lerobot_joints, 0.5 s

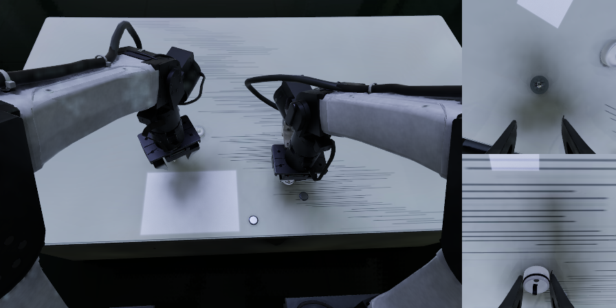R joints 15 104 61 -48 1 15, 290 -154 16, -2 -1 -100, 0 -100 1, 26. L joints -23 112 79 -59 0 -50, 325 93 51, -1 1 -100, 46 -89 -1, 46. Camera 64 0 561, 47 -4 -88, -5 -100 3
{"right_j1.pos": 14.9, "right_j2.pos": 104.4, "right_j3.pos": 61.0, "right_j4.pos": -47.9, "right_j5.pos": 0.8, "right_j6.pos": 15.2, "right_grip.pos": 29, "left_j1.pos": -22.7, "left_j2.pos": 112.0, "left_j3.pos": 79.4, "left_j4.pos": -58.7, "left_j5.pos": 0.4, "left_j6.pos": -49.9, "left_grip.pos": 50}

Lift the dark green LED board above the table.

{"right_j1.pos": 14.9, "right_j2.pos": 100.2, "right_j3.pos": 67.5, "right_j4.pos": -58.1, "right_j5.pos": 0.9, "right_j6.pos": 15.2, "right_grip.pos": 23, "left_j1.pos": -22.7, "left_j2.pos": 112.0, "left_j3.pos": 79.6, "left_j4.pos": -58.8, "left_j5.pos": 0.4, "left_j6.pos": -52.4, "left_grip.pos": 49}
